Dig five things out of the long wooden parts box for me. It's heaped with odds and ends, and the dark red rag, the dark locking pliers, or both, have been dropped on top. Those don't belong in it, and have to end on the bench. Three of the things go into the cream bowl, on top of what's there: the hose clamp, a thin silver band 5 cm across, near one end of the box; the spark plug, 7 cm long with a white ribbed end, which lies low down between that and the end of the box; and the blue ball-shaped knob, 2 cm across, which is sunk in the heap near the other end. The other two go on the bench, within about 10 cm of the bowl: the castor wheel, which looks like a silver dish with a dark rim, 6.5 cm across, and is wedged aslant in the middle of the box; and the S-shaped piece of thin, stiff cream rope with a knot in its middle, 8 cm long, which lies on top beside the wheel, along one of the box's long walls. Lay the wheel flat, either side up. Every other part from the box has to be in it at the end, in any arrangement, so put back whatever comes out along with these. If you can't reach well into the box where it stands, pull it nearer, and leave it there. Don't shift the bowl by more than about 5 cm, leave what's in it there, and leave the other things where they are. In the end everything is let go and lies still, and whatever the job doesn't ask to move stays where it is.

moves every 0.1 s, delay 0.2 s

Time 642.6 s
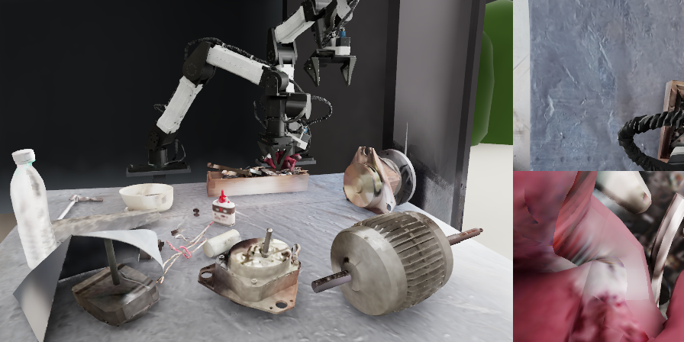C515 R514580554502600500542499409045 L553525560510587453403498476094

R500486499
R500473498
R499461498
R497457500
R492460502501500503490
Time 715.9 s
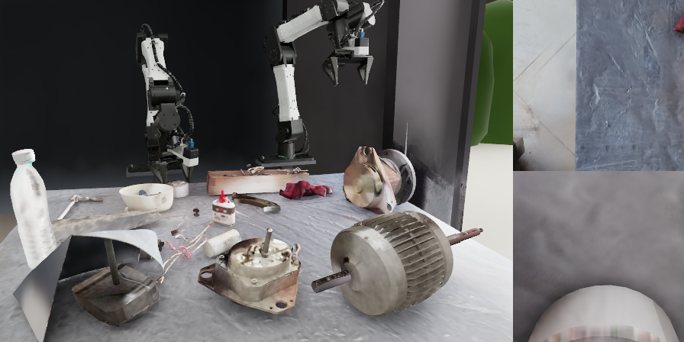C515 R442587531518596481429499429079 L568525569510587452403498476094

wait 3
R499484501
R499468501
R509447503502488502495
R519430504503476503495
R542440517505466505491
R560460535509461507493
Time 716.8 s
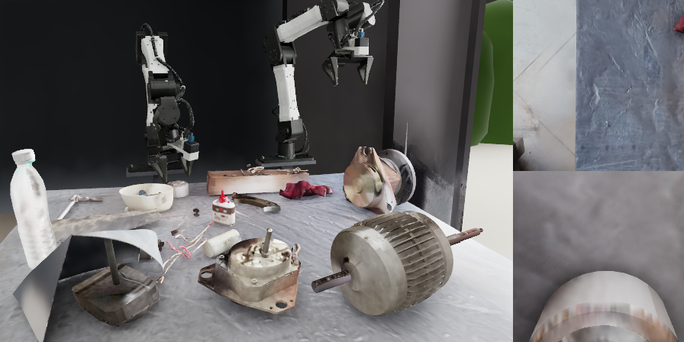C515 R444576529518597482434499425075 L568525569510587452403498476094

R570487549513461509491
R570499547513464511494
R570499541510467509492
R573496536508468507494
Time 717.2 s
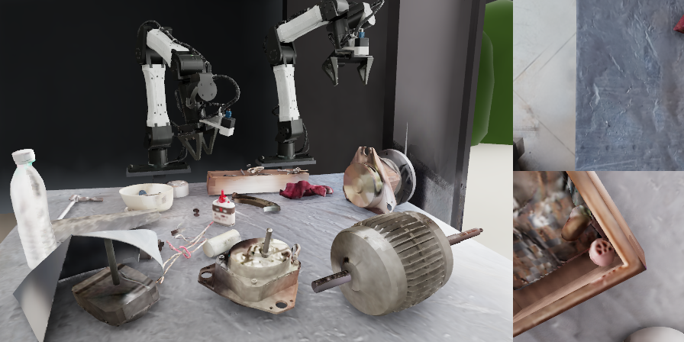C515 R469569539517598497471502404063 L568525569510587452403498476094

R566495532507471506493
R558495531507473506500
R541496527506479506500
R528495524506483506500
